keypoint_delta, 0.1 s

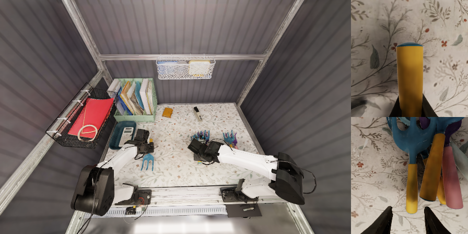R 154 720 262, 1 94 34, 100 1 -6, 43. L -186 759 325, 14 93 34, 99 -16 3, 20. Camera 796, -1 78 63, 100 1 0

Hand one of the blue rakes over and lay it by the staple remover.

R502501499508501498499499497 L497504499485503497519498498
